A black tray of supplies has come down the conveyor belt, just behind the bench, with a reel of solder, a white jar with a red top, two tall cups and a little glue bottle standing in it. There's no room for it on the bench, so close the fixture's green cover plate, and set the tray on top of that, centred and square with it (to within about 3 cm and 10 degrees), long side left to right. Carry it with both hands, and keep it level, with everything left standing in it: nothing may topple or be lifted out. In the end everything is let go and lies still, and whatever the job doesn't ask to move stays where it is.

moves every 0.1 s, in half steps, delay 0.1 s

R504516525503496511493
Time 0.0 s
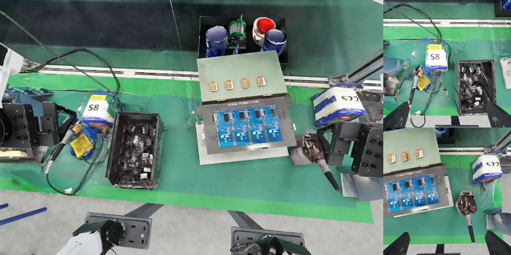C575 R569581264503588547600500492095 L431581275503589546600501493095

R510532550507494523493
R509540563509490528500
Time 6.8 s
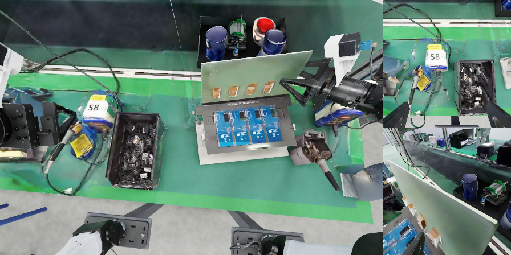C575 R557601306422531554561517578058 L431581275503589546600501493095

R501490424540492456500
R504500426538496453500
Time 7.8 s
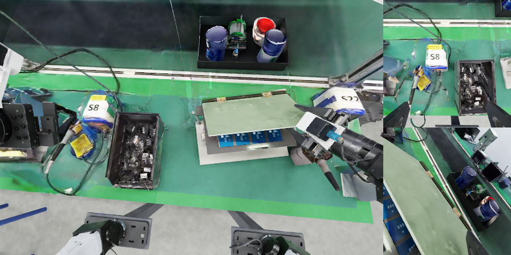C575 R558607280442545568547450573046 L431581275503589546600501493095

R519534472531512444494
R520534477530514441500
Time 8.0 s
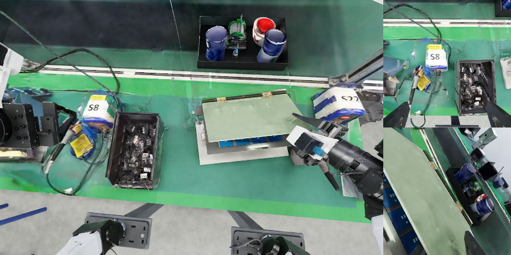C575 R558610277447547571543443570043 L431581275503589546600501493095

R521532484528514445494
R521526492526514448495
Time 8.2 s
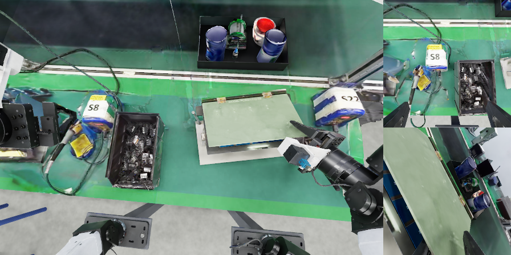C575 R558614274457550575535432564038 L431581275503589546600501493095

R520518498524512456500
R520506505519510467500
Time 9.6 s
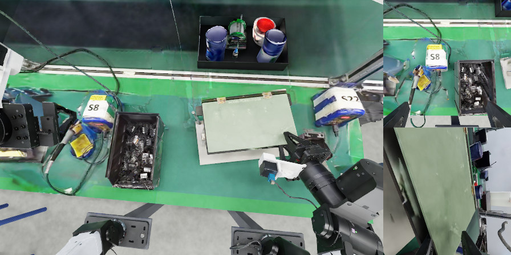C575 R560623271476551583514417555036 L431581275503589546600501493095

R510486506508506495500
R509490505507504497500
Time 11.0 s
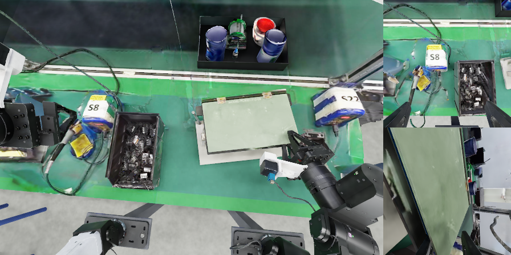C575 R563619271483546587516414549036 L435583276504589546600501491087

R523484458487518530500 L575516535512494500491
R515480474484514535500 L567512540514488499491
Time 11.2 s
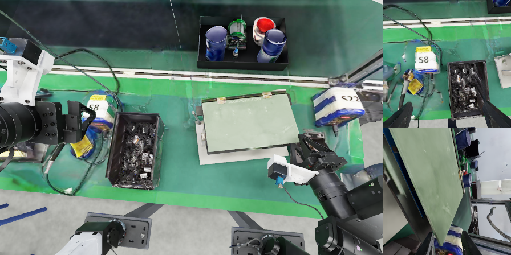C575 R567617268487544589520414546036 L441585278505589545599500488085

R512476488482512538500 L563510542517486499500
R508484502478514541500 L565512543515486498492
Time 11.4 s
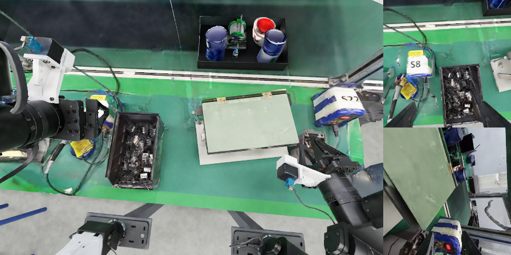C575 R570612268489543590527414544036 L448586280505588547599501487078

R509494512477518542500 L566516546515486498492
R509498520477518542500 L566518549513486498495
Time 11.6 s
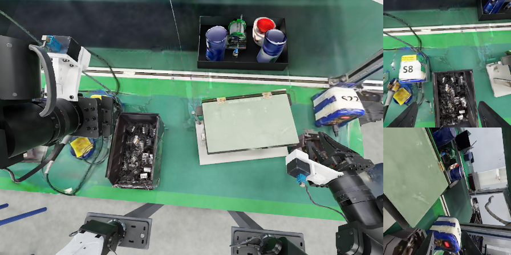C575 R572608269490543590534417544036 L454588282505587550599501488073

R512508530478522541495 L568520550513486498491
R513514538479524539495 L568518550514486499491
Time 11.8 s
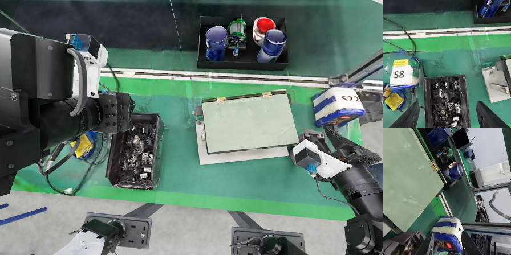C575 R574606272490545589544422545035 L460590285505586551599501488068

R511516544481524535500 L569518548514488499500
R517516550484526535500 L570518546514488499492
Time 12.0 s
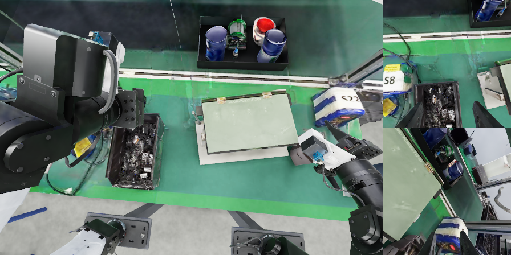C575 R575606276490547588552428545031 L467592288505585553599501489062

R519516553485528533500 L569520548513488498492
R520516556486528531500 L570518546515488498495
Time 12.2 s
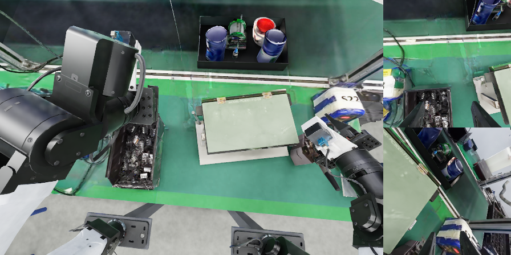C575 R576607280491549587560433544031 L473594291505584555599502489056

R521516559487528530500 L571514549515490498491
R520516561487528530500 L572508552518490497492
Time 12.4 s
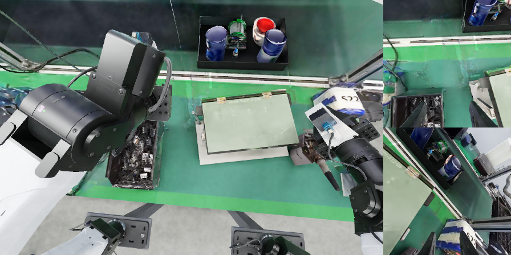C575 R577607285493550586567438541031 L479598293504583556599502489052

R520518561487528530500 L572506555518490497500
R520520561487526530500 L573504557519490495492
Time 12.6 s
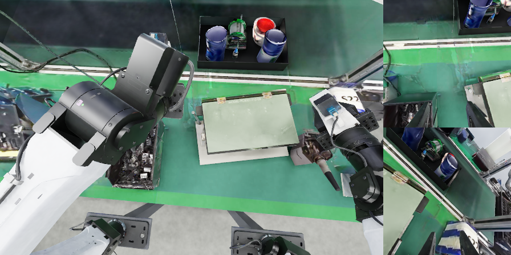C575 R579607292495551586575445537031 L487601297503582557599503490046

R518522560487526530500 L572506559519490495492
R516524559487526530500 L569508560519492495500
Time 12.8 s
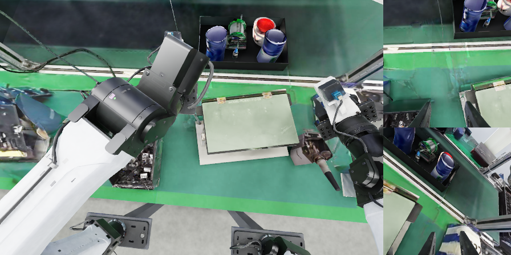C575 R581608296497552585579449534031 L491603300503581559599503490041

R515528558487526530500 L567514563519492495493
R512532558484526530500 L563516566519492495493
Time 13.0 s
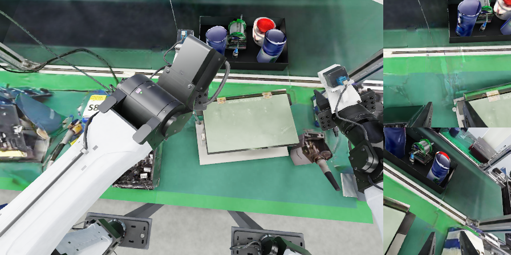C575 R582608303498553585585457529031 L498606304503579561600503491035

R513536557484526530500 L562518567519492495500
R508542556484526530500 L553522571519494495500
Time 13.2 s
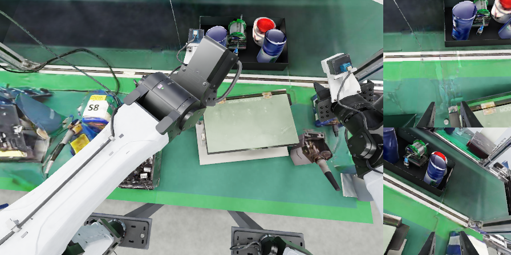C575 R583609308500554584590463524031 L503610309503577563600503492032

R507550555484528530500 L547526574519494495500
R504554556484526530500 L538530576516494496500
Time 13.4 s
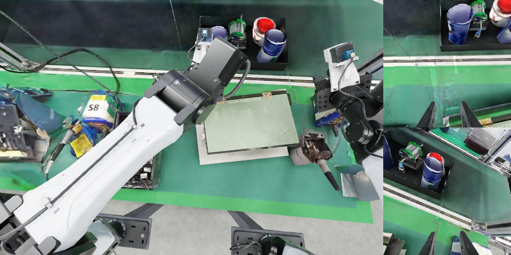C575 R584611312501555583592468521031 L506613312503576565600503492032

R503558558484526530500 L526532581516496496500
R503562558485526529500 L515534584516496496500
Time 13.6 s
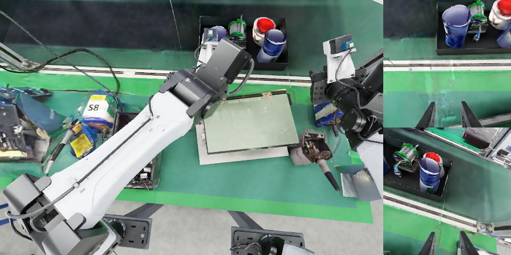C575 R584614317501557582596475516031 L509617316503575566600502492032

R501564557484526528500 L506536585518496497500
R500572556485524526500 L501538589517496499500
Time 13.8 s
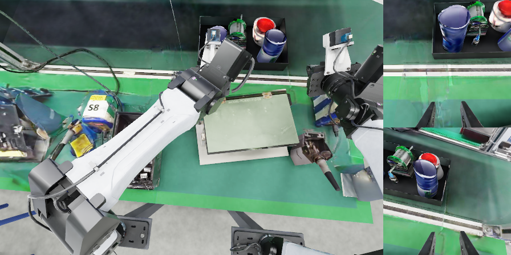C575 R585618324503559581598484509031 L510623322503574568600502493032

R500578558486524524500 L501538589517498499500
R499580553485522521500 L504532584515500498500
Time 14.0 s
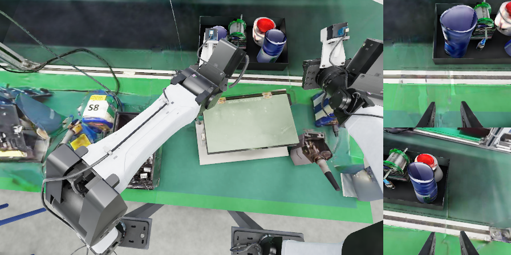C575 R585620328503560580599488505031 L510627327503573569600502494032

R499568537487516518500 L503518565514500497500
R498560527488512512500 L506510557514502497500
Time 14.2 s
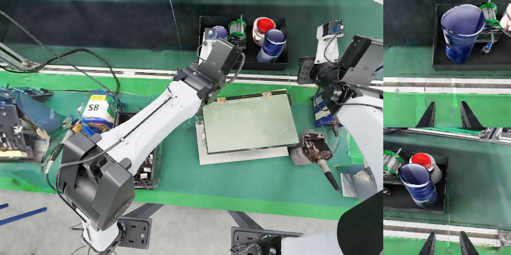C575 R585626333504562579600493500031 L509632332502571570600502495032

R499552521490508508500 L508508549512502495500
R498552522491506507500 L508510549511502497500
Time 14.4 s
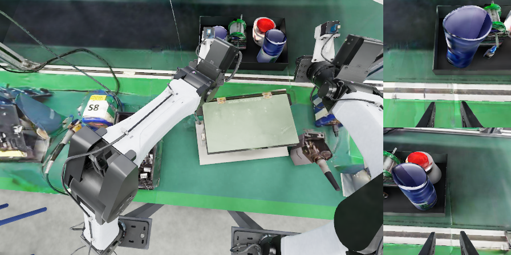C575 R585628335504562578600496497031 L509633335502570571600502495032

R496556519490504506500 L507512544508502498500
R496554514488504505500 L504512537505502499500
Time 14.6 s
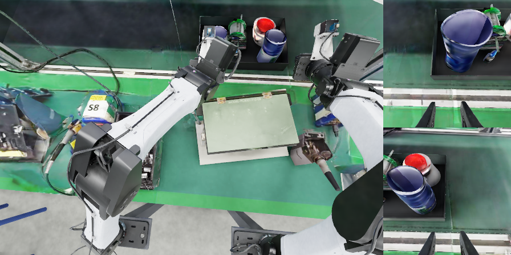C575 R586630337505562578600498496031 L510635338503569573600502495032

R497550510489502503500 L504506533507502497500
R496544507490502501500 L505504531507502497500
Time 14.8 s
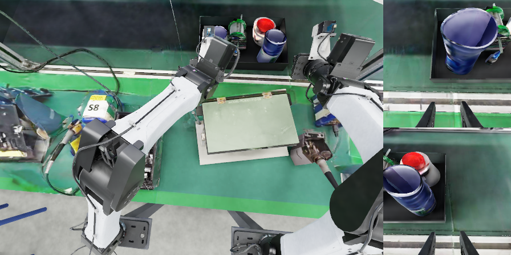C575 R586632339505562578600499495031 L509636339503569573600502494032

R494544506490502501500 L503504530507500497500
R494546506489500503500 L503506530505500499500
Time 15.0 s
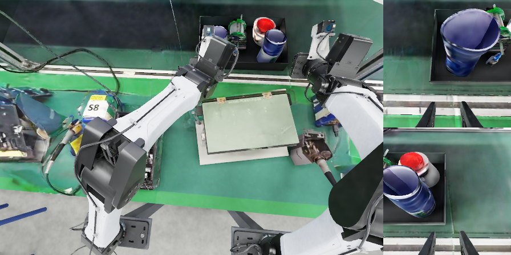C575 R586633340505562578600499494031 L510637341503568573600501494032

R494546506489500503500 L501508529
R495542501489500503500 L502504524
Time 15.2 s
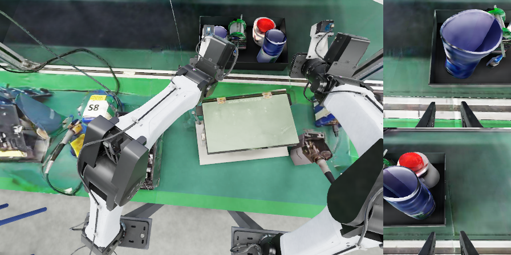C575 R586634341505562578600500494031 L510638342503568574600501494032

R495538497490500501500 L502500520
R493534496490500501500 L502496515
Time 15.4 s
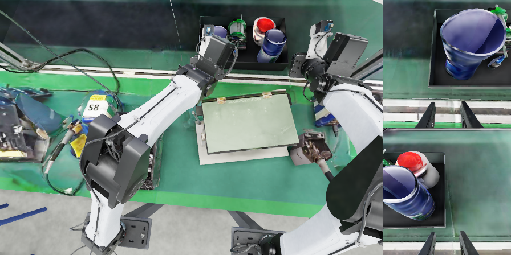C575 R586635341505563578600500493031 L510639343503568574600501495032

R493534496490500501500 L503496514
R494536494488498500500 L502498513
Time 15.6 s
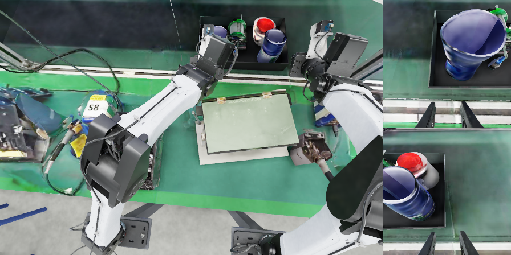C575 R586635342505562578600500493031 L510638343503568574600501495032

R494536494488498500500 L502498513
R493534491488498500500 L502498513
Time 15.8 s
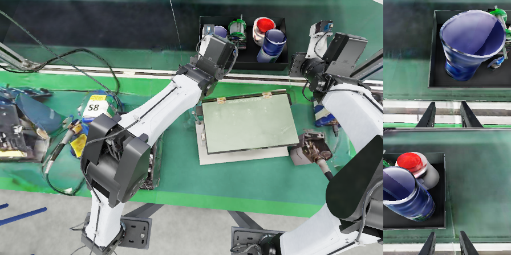C575 R586635342505563578600501493031 L510638343503567574600501494032

R494526490491498499500 L499500509
R495514492494500499500 L500500504
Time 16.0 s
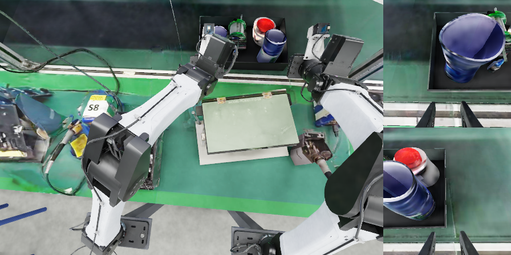C575 R585638342505564576600501493031 L510638344504567575600501494032

R499508495
R500506496
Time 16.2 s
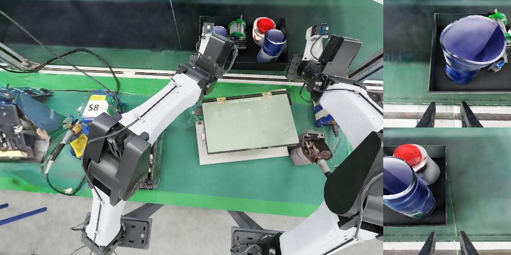C575 R585638341505565576600501493031 L510638345504566575600501494032

R502504497
hold
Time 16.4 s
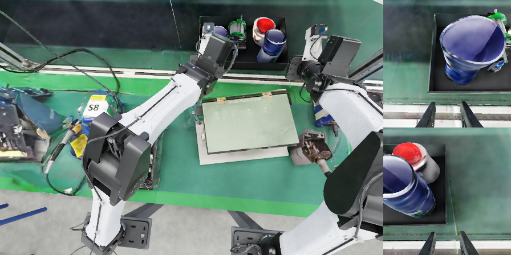C575 R585639341505566575600500493031 L510638345504566575600501494032

hold
R497504512 L486506520500498500493
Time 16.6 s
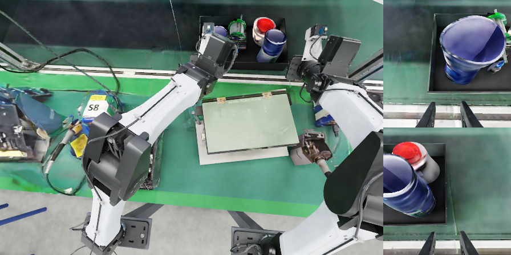C575 R585639341505566575600500493031 L510638345504566575600501494032

R495506527 L469510540500496500493
R497508545 L455516557
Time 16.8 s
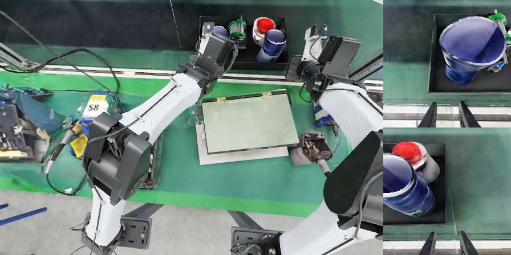C575 R585640342505566575600500493031 L509638347504566575600500495026

R497508552 L444518562
R500510551 L462520552
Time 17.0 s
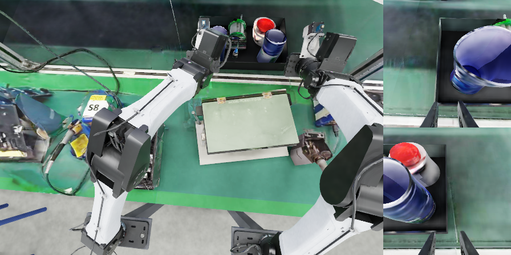C575 R585640345505566575600500494031 L505639351503566575600500496025

R502514548 L484520542498504499500
R501522542 L502528532498506496500
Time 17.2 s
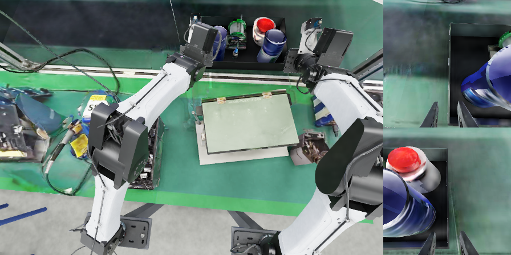C575 R585641350505566575600499494031 L501641357502565576600500498025

R500528535 L509534524495506497500
R500528528 L510536518495504497500
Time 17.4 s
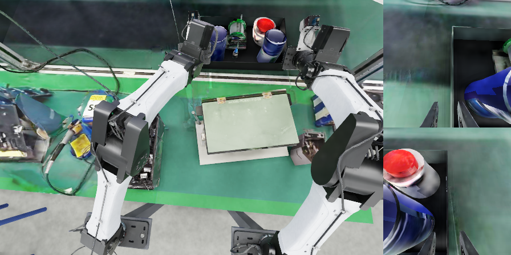C575 R585643353505566575600499494031 L501642360503564576600498497025

R499516518 L509526508496504500500
R499510513 L503524499
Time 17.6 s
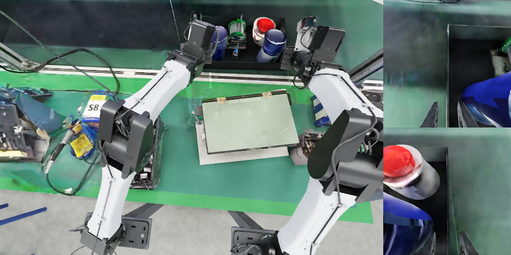C575 R585647355505567574600499495031 L502646362505565576600497496025

R498506511 L499520497
R498508511 L498522499
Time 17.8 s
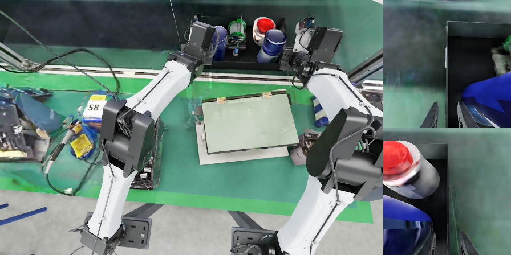C575 R585648355505567574600499494031 L503646362505565576600497495025

R498512511 L500526500
R498512511 L499526502
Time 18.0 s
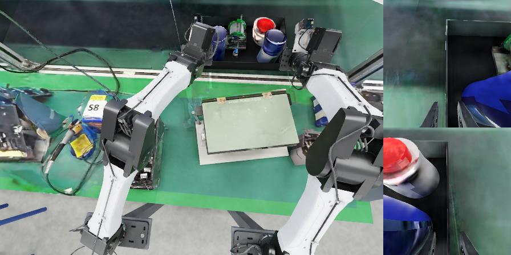C575 R585649355505567574600499494031 L503648362505566575600498495025

R499512513 L499526502
R498516511 L499518502
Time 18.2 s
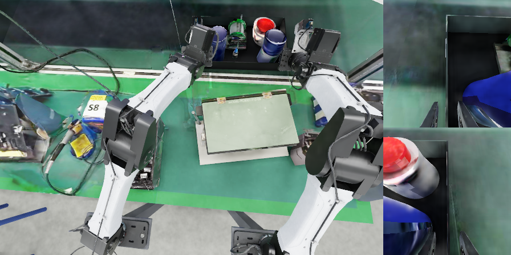C575 R585650356505566575600499494031 L503650362505566575600498495025

R498516508 L499510502
R497514505 L499506502
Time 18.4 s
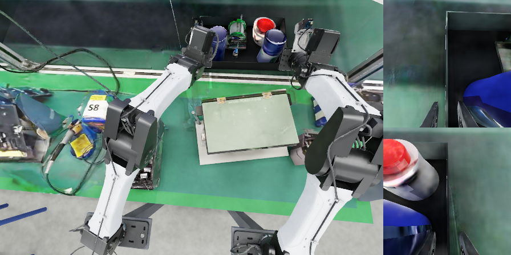C575 R585650356505566575600499494031 L503651362505566575600498495025

R496514502 L497506501
R496514502 L498508499
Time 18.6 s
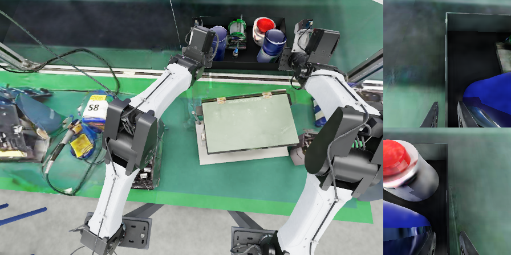C575 R585650357505566575600499494031 L503651362505566575600498495025

R496514502 L498508499
R496514502 L497508498
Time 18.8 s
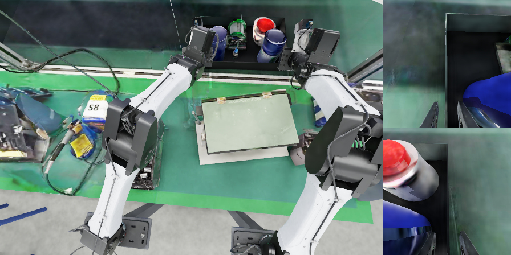C575 R585650357505565575600499494031 L503651362505566575600498495025

R497514501 L497508498
R497512498 L497508498
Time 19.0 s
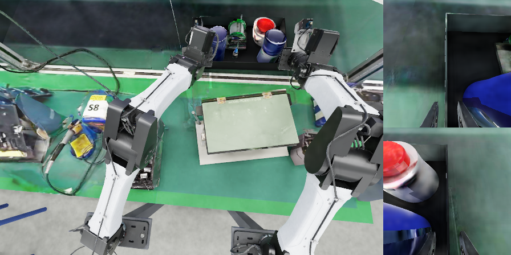C575 R585650357505565576600499494031 L503651363505565575600498495025

R498512496 L497508498
R498512496 L499508497
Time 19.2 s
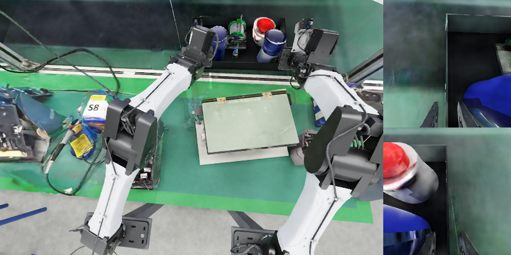C575 R586650357505565576600500493031 L503650363505565576600497495025

R498512496 L499508497
R498512496 L499506497
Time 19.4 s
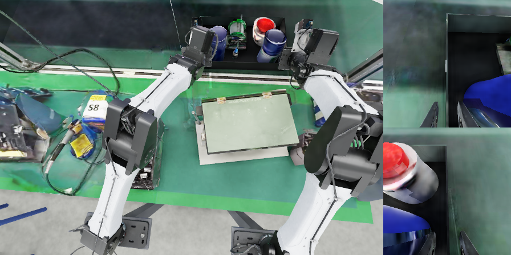C575 R586650357505565576600500493031 L502651363505565575600497495025

R496512495 L499504497
R496510495 L499504497
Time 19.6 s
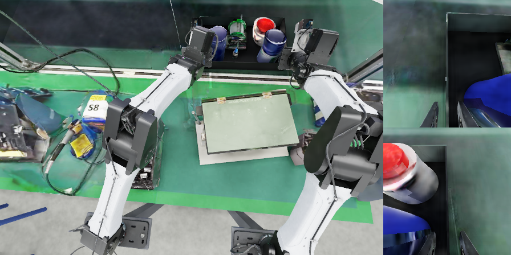C575 R586650357505564576600500493031 L503651363505565575600497495025

R497510493 L499504497
R499510495 L499504497
R496510495 L499504497
R496510495 L499504497
R499510495 L499504497
R499510495 L499504497
R498510496 L499504497
R499510495 L499504497
R499510495 L499504497
R499510495 L499504497
R498510496 L499504497
R499510495497498501469 L499502497498500499475
R499510495497498501469 L499504497498500499475
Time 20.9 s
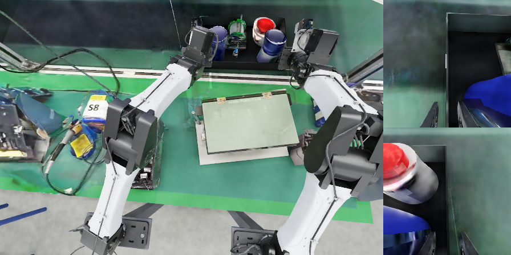C575 R585650358505564576600500493022 L503651363506565576600497495017

R511510493497502498488 L498504496497498501491
R497510493 L503506495
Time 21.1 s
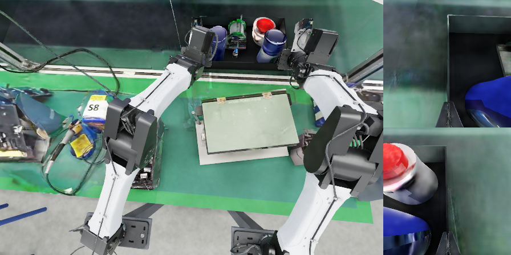C575 R586650358506564576600500493003 L502651363505565576600498495003

R499510495 L501506494
R499510495 L503506495
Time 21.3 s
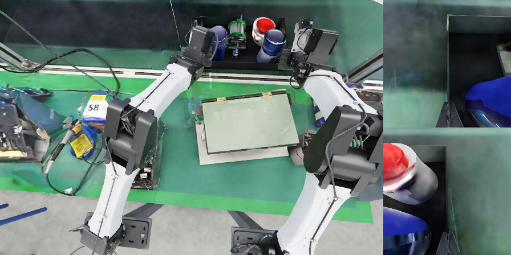C575 R586650358506564576600500493003 L502651363505565576600499495003

R500480496502500501498 L509466505506500494498
R504450498504500500498 L516426516514500492498
R509432496506500501498 L523404516517500491498
R516412496509500501498 L528382516518500492498
R515410498509500501498 L524382519518498492498
